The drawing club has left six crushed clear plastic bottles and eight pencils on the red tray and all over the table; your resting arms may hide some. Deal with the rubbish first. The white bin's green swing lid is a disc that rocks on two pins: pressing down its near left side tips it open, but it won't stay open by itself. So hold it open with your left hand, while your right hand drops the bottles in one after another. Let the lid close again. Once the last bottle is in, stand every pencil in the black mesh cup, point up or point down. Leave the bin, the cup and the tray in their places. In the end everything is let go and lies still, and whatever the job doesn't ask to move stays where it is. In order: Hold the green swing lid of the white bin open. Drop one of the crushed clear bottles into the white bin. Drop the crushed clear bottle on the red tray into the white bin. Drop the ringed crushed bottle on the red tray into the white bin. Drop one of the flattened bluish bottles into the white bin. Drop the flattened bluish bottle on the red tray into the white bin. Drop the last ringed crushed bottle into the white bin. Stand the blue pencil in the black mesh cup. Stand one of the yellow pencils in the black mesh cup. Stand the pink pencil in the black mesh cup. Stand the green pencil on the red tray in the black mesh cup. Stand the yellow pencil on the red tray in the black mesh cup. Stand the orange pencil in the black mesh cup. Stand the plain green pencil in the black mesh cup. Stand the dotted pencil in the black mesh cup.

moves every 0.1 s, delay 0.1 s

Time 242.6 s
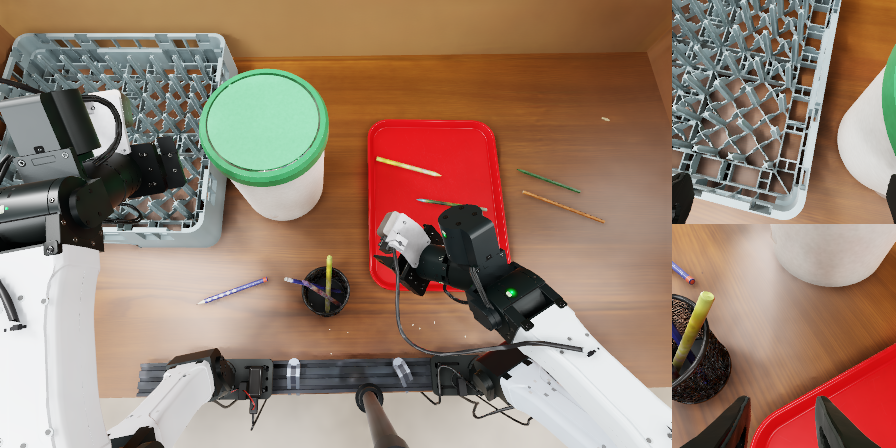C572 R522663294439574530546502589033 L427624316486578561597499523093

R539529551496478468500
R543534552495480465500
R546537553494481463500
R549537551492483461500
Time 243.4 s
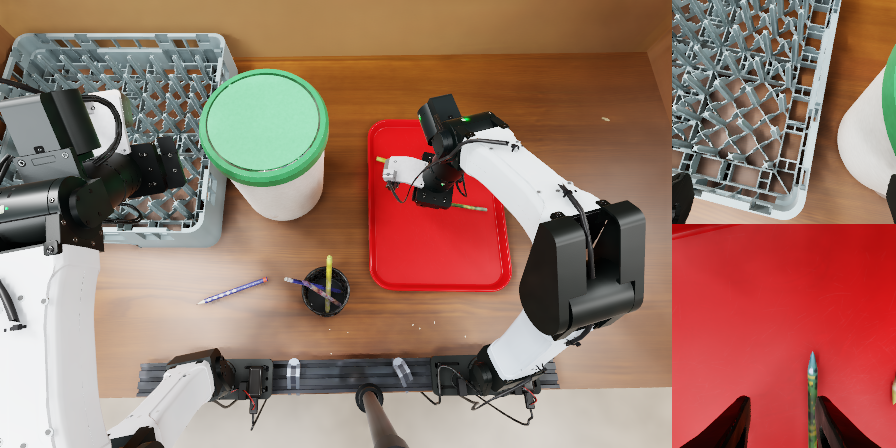C572 R545680324495600502520499598033 L427624316486578561597499523093

R513506509499495488500
R507506503498497494500
R505508497497497496500
R502509496496498498500
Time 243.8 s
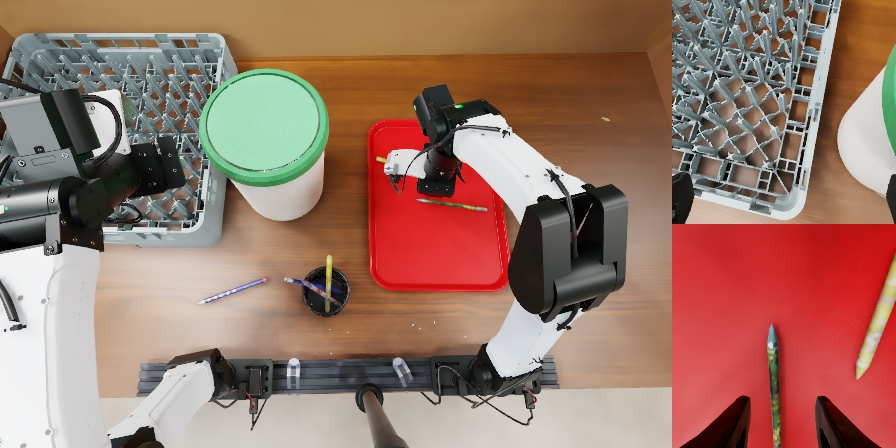C572 R549680329507600504518495598033 L427624316486578561597499523093

R501510495496498499500
R500510495496498499500
R500508495496498500500
R500506496497498500500
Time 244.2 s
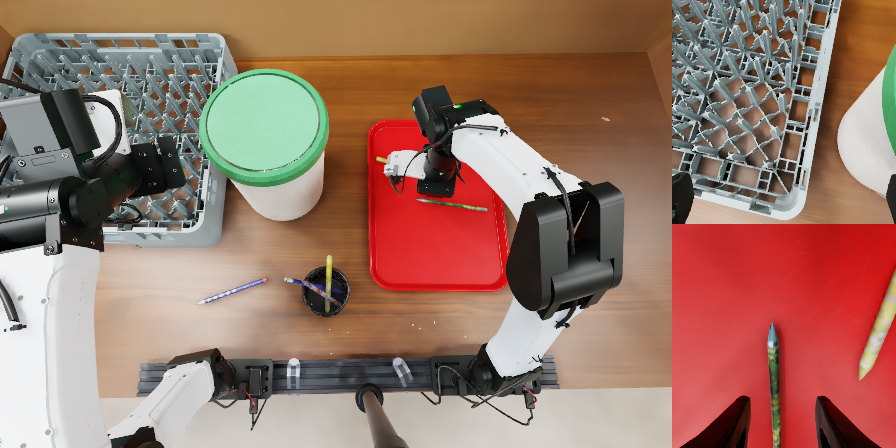C572 R550681329508600503517496598033 L427624316486578561597499523093

R500503497
R500502498
hold
hold
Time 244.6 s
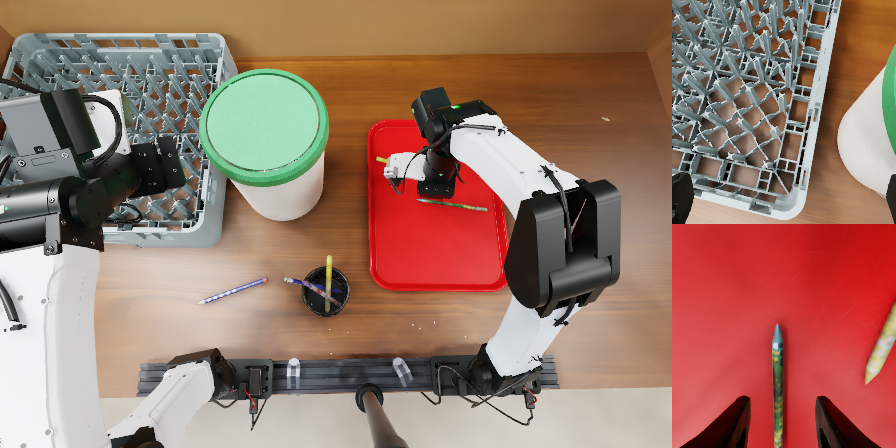C572 R550682328509600501515497599033 L427624316486578561597499523093

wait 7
R502518497
R505534495498500499500
R506539494
R506536494
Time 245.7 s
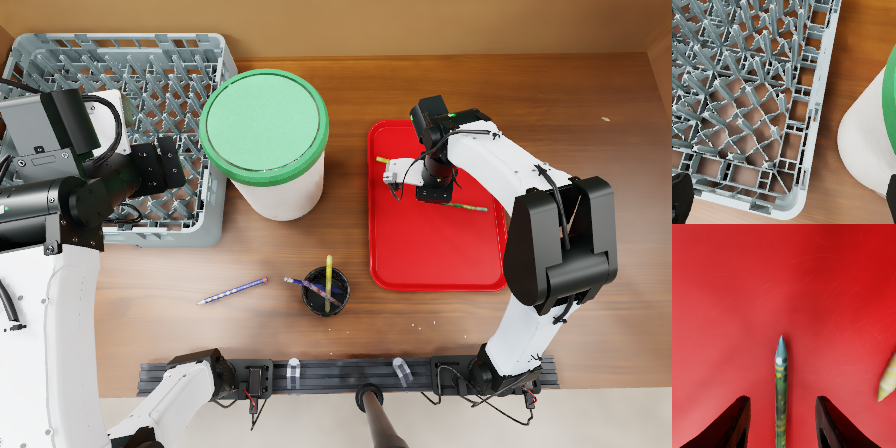C572 R550689327509600500515498599033 L427624316486578561597499523093

R504520499500500500500
R503507502502501500500
R503501504
R502500503
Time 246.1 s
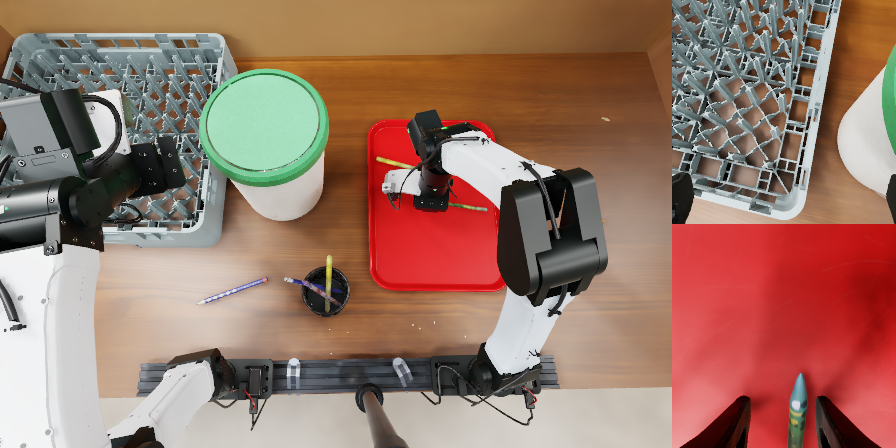C572 R551695326509600499515500599033 L427624316486578561597499523093

R502500503
R502500503
R503500503
R503500502
R503500502
R503500502
R502500502
R502500501
R502500501
R502500501
R502500501
R502500501
R502500501
R501500501501500500480
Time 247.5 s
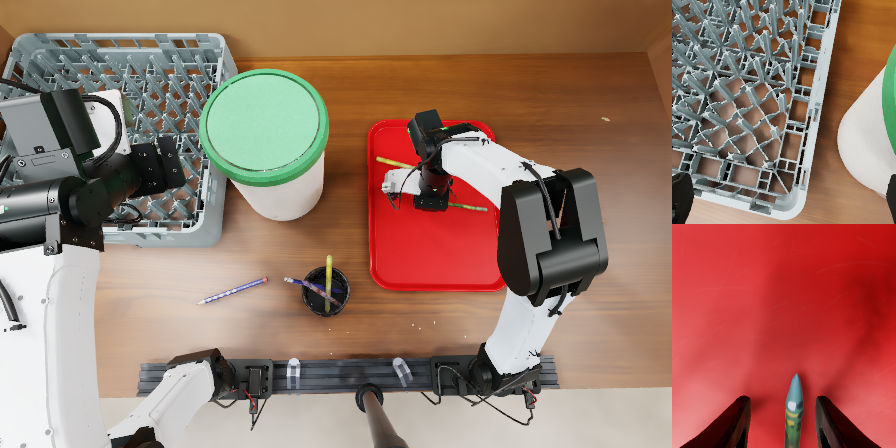C572 R551696326509600499515499599033 L427624316486578561597499523093

R500500500500500500480
R500500500500500500476
R500500500500500500486
R500500499499500500494
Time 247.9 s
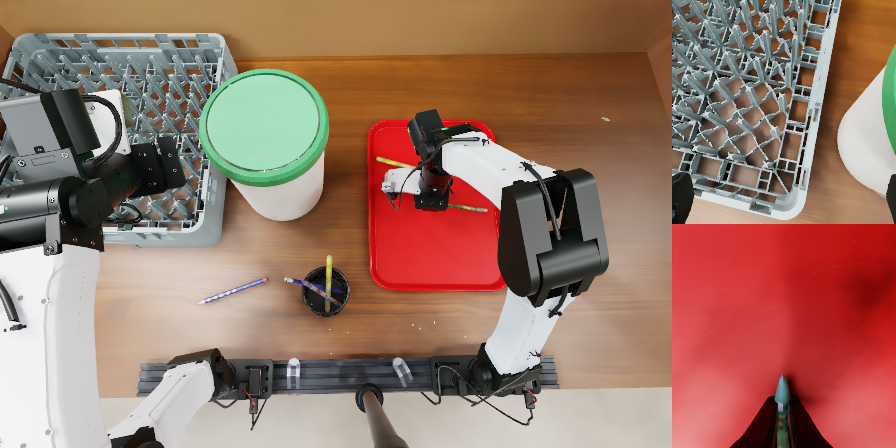C572 R551696327509600500515498599007 L427624316486578561597499523093

R500500499499500500494
R500500499499500500494
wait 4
R496481502502500501494
R492461503504500501494
R480445493507501505494
R468431490514503509494
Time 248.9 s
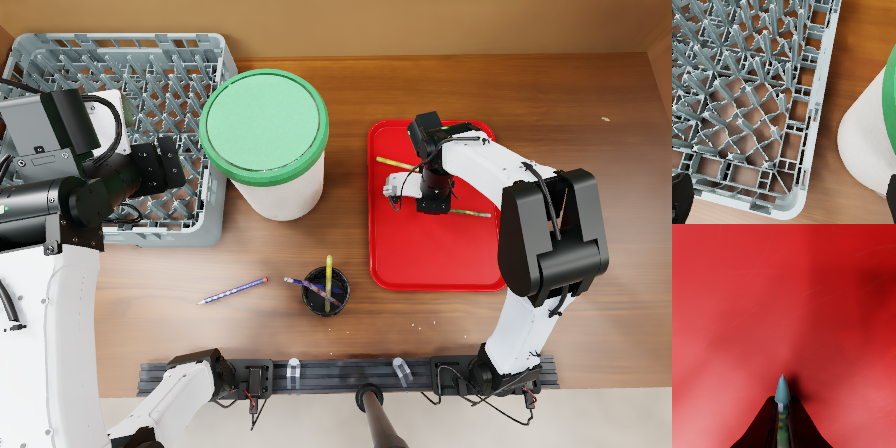C572 R552693323511599495515504599007 L427624316486578561597499523093

R451425483521504515494
R444431472522506519494
R442439462519507523494
R443441460516508526494
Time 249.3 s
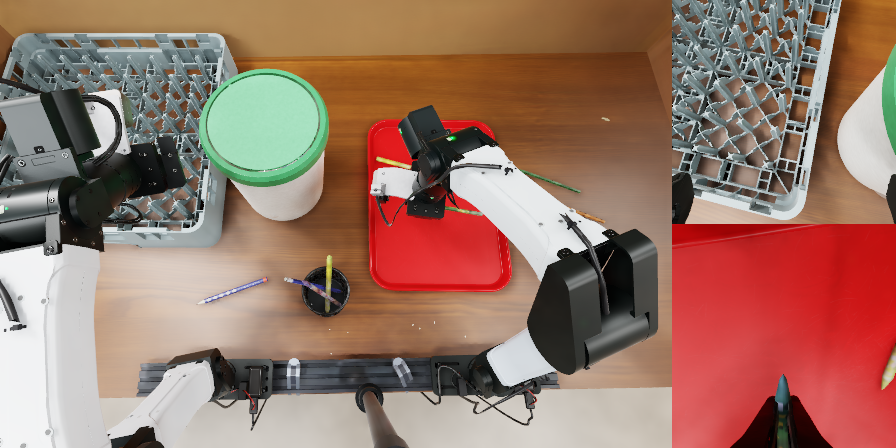C572 R536671315495598517516484597007 L427624316486578561597499523093

R444441457513508530494
R444441456512508533494
R444441453509508537494
R445441451506507539494
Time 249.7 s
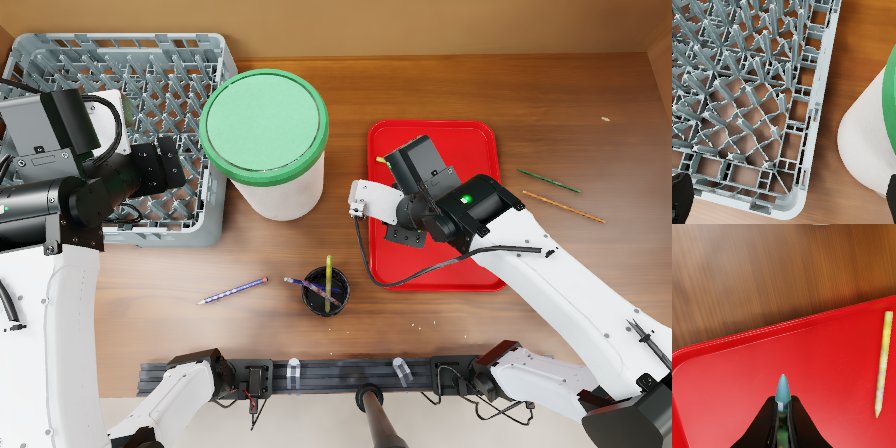C572 R518653303467588534526474593007 L427624316486578561597499523093

R448442451503506542494
R450443451502505543494
R455447452499504543494
R459450454497503543494
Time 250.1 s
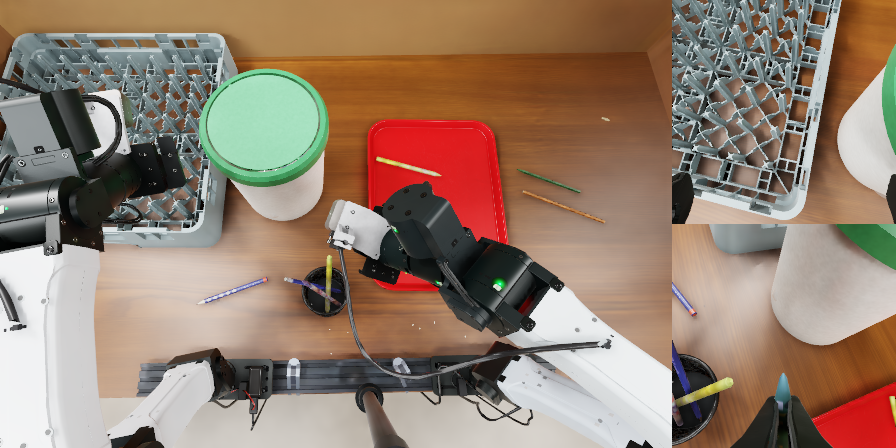C572 R501636290436565542536478590007 L427624316486578561597499523093

R469463461495503538494
R478476467494503532494
R491502477494504522494
R499520484495504516494
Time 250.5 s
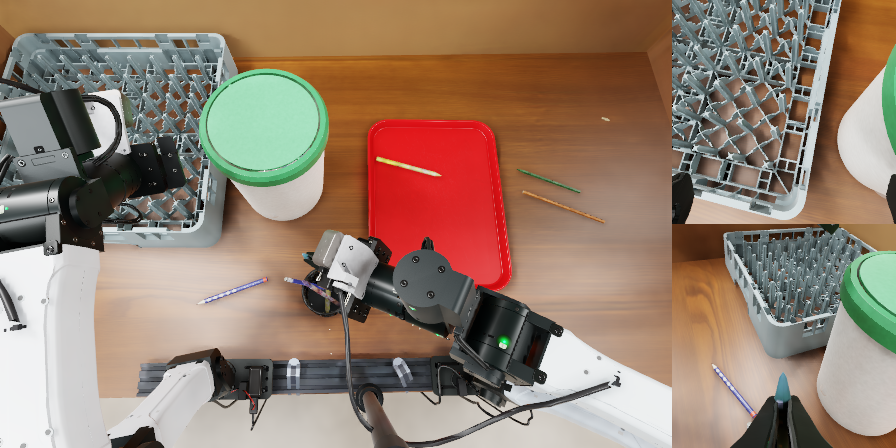C572 R488625277414531539540495592007 L427624316486578561597499523093

R507542490495504508494
R510554493496503503494
R511558494496502500494
R510557494497502498494
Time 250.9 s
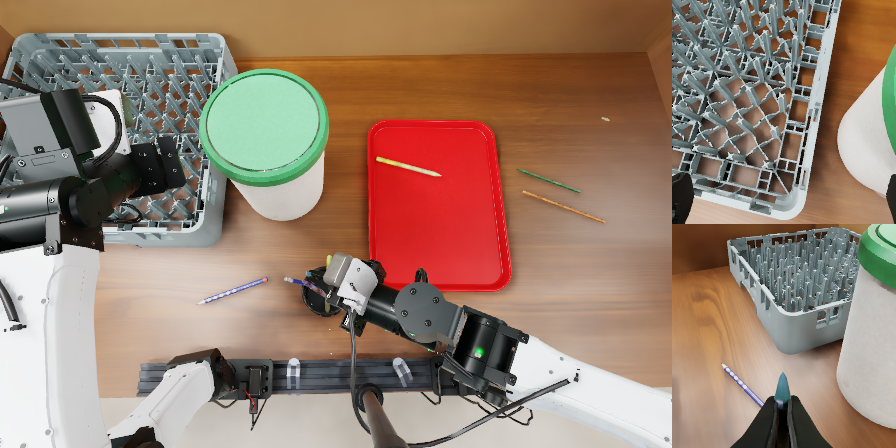C572 R490643274413529540542500591007 L427624316486578561597499523093

R508544495498501498494
R507532495
R504507498500501503494
R502494501501501504494
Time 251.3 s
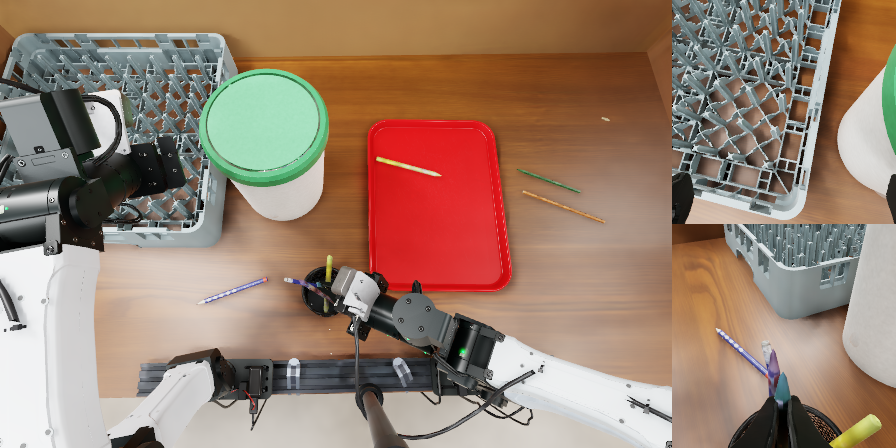C572 R492656273414533540542500591007 L427624316486578561597499523093

R500488501502501504528
R499488500502500504528
R499488500502500504518
R499488500502501504500
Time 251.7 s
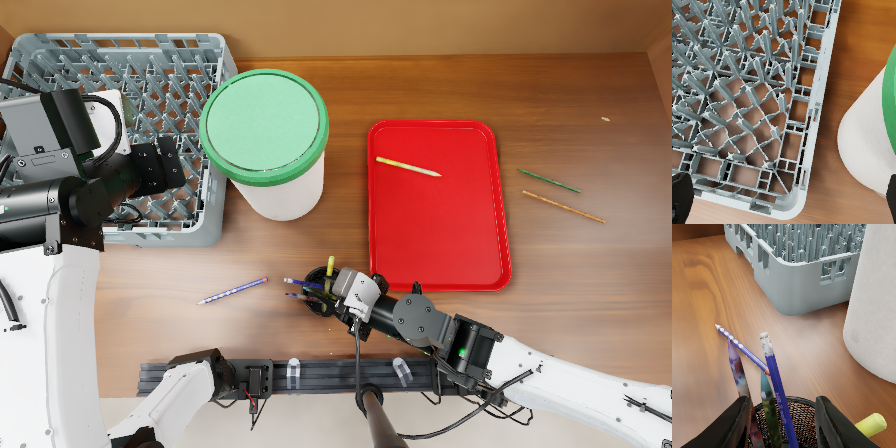C572 R493657273414533540542500591033 L427624316486578561597499523093

R499488500502501504500
R499488500502501504500
R500489501501501504500
R500492500
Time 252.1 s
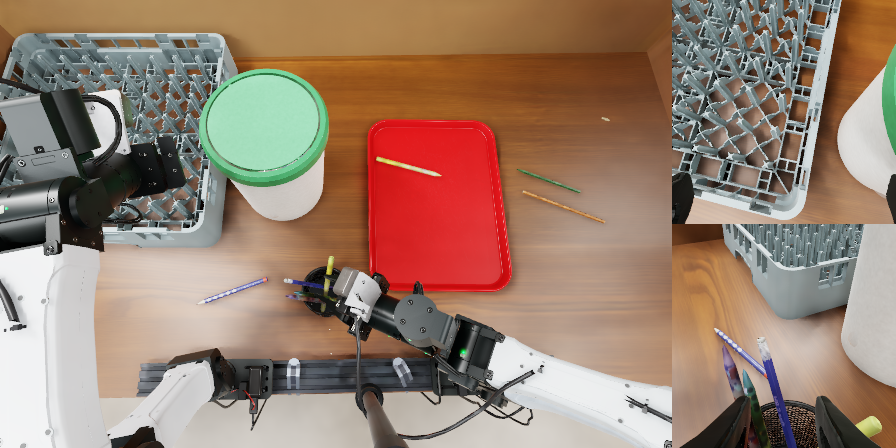C572 R493655274414531541543500590033 L427624316486578561597499523093

R499496500
R499498500
hold
hold
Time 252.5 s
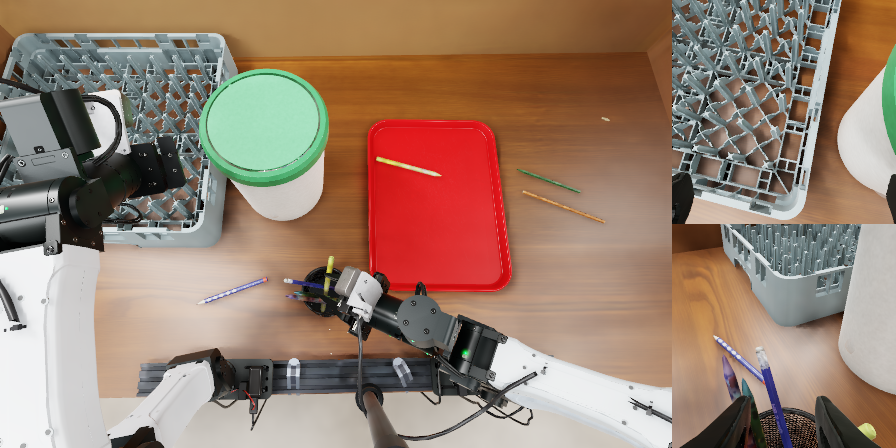C572 R493654274414529542544500590033 L427624316486578561597499523093

hold
R512490497
R524479494501499500500
R532476506501498498500
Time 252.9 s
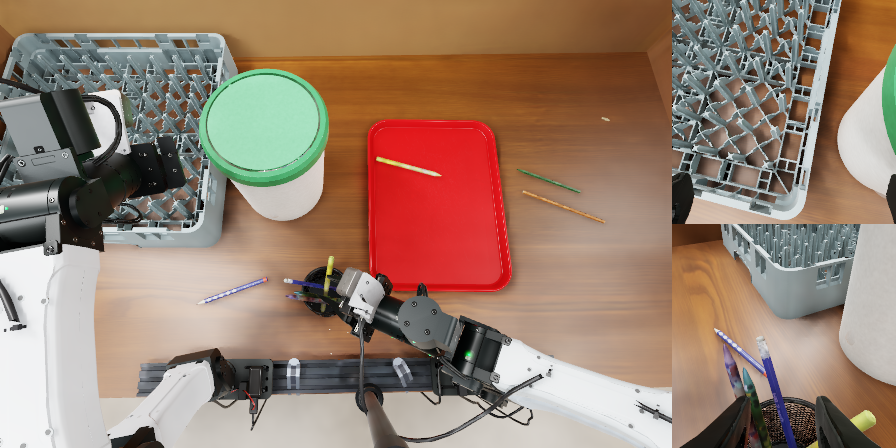C572 R495654273415532542544500590033 L427624316486578561597499523093

R533479519501497494500
R529501539496494484500
R524517551492489478500
R522526559490485475500
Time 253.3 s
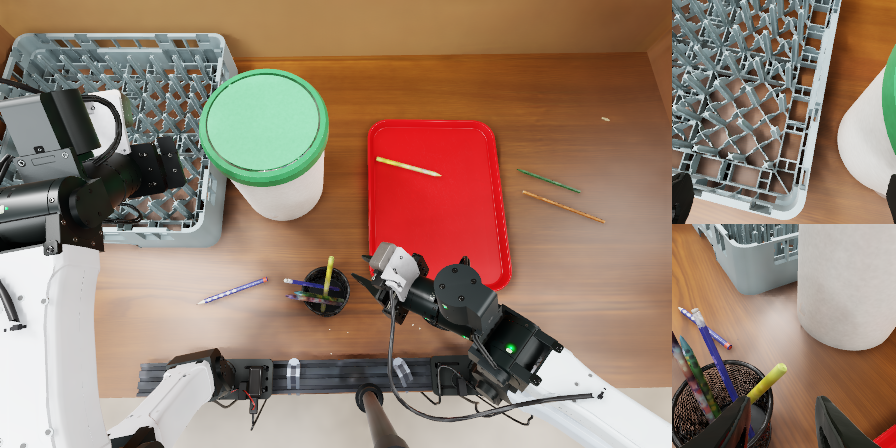C572 R510654284424546546551500586033 L427624316486578561597499523093

R522525560490482476500
R523519564494482477500
R525516572497483476500
R526522575496484474500
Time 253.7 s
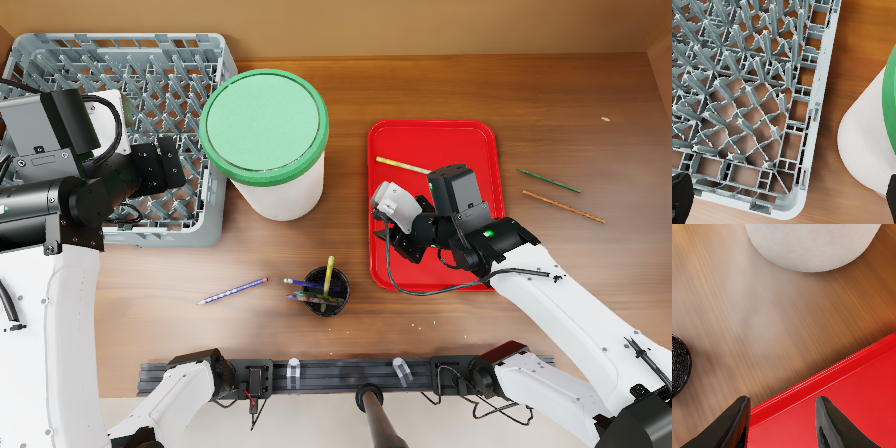C572 R521667308444579524545504589033 L427624316486578561597499523093

R529527578495486471500
R526529578494487469500
R524530578493488467500
R515529570493488468500
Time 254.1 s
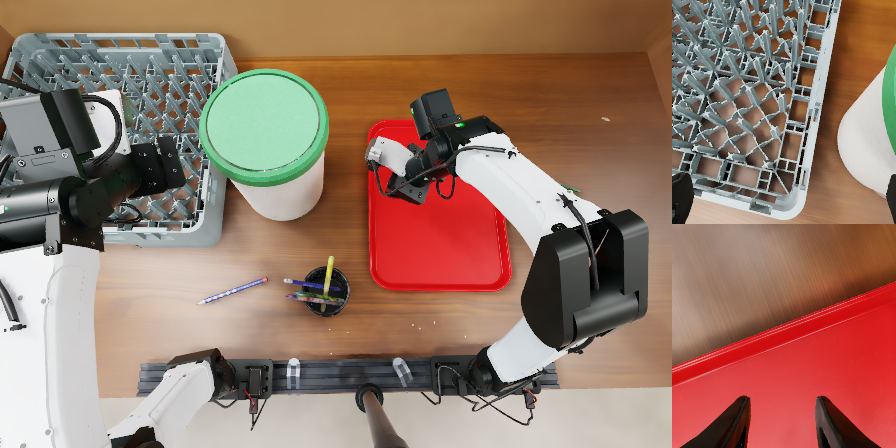C572 R527675329467594509537504593033 L427624316486578561597499523093

R508528562494489469500
R502516547497492476500
R497506537501496482500
R499500522502498490500
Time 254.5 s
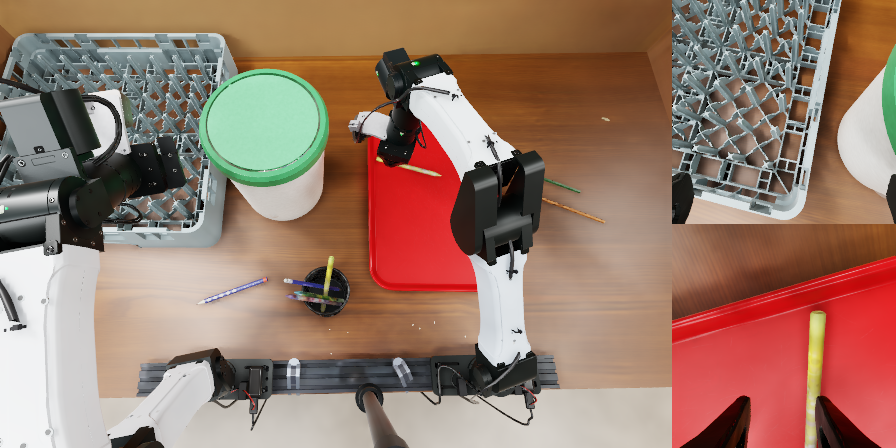C572 R529682348496600498530503595033 L427624316486578561597499523093

R502501513502499495500
R504505504499500497500
R503509500498500498500
R502511499497500499500
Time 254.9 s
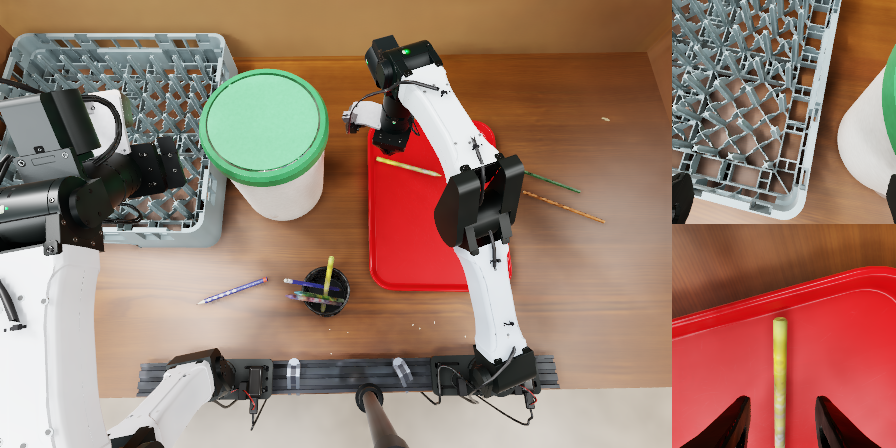C572 R528680353502600502529498596033 L427624316486578561597499523093

R502511497496500499500
R502510497497500499500
R501505499
hold
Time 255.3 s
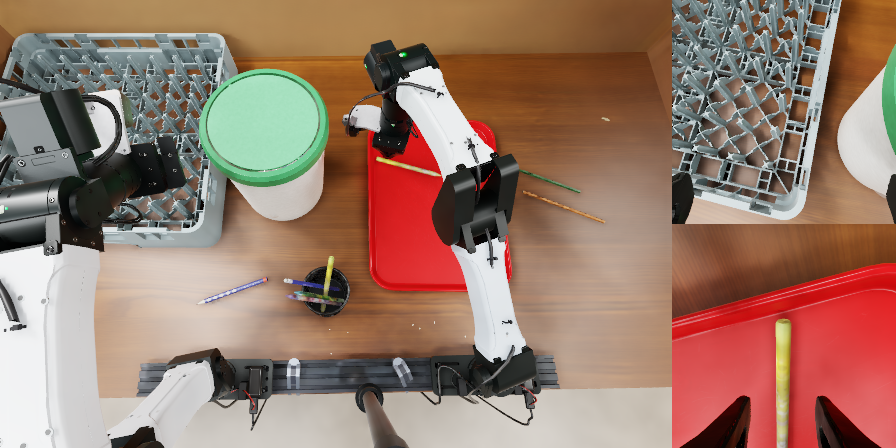C572 R529683352503600499529500596033 L427624316486578561597499523093

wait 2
R501510501501500501500
R501521501
R502528496499500501500
R502523495
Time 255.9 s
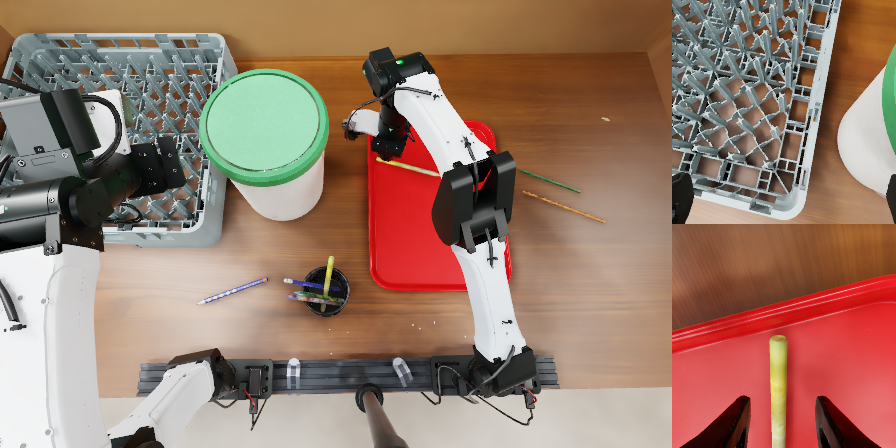C572 R529689353503600500529499596033 L427624316486578561597499523093

R501515496
R502509496499500501500
R501500497
R501500497
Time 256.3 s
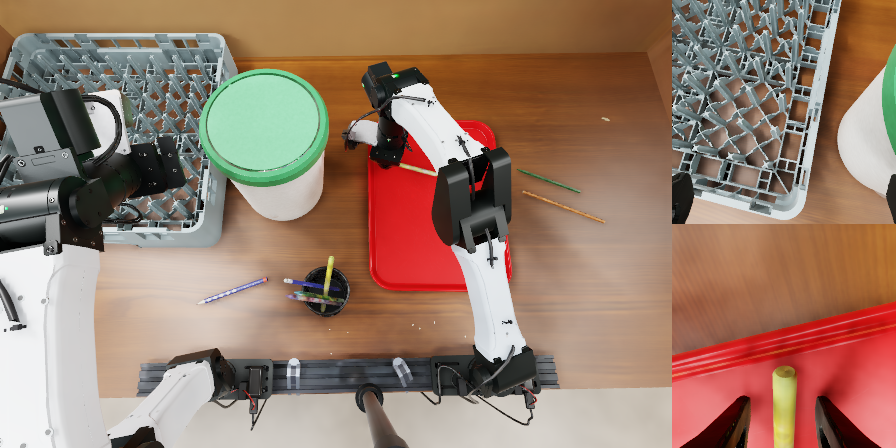C572 R529696352503600499529500596033 L427624316486578561597499523093

R501500497
R501500497
R501500497
R501500497
R501500497
R501500497
R501500497
